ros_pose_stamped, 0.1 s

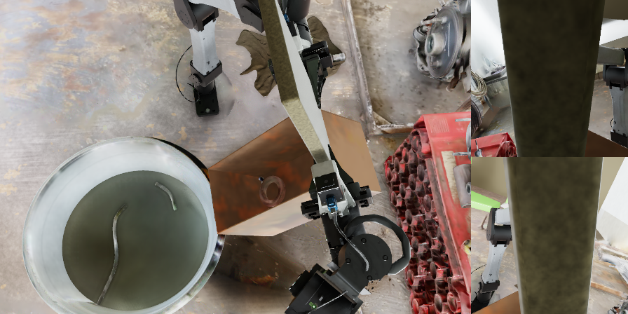R 162 -88 566, -4 100 6, 94 2 34, 19. L 162 4 563, -1 -100 5, -94 -1 -34, 19. Camera -13 -329 1199, 6 38 -92, 99 -15 0
right_pose: {position: {x: 0.1620, y: -0.0883, z: 0.5663}, orientation: {x: -0.382, y: -0.569, z: -0.587, w: 0.431}}
right_gripper: {position: 0.0188}
left_pose: {position: {x: 0.1623, y: 0.0040, z: 0.5626}, orientation: {x: 0.391, y: -0.566, z: 0.592, w: 0.420}}
left_gripper: {position: 0.0188}

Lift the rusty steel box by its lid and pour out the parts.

right_pose: {position: {x: 0.1264, y: -0.0870, z: 0.5715}, orientation: {x: -0.352, y: -0.582, z: -0.601, w: 0.419}}
right_gripper: {position: 0.0000}
left_pose: {position: {x: 0.1261, y: 0.0039, z: 0.5708}, orientation: {x: 0.366, y: -0.575, z: 0.610, w: 0.403}}
left_gripper: {position: 0.0000}
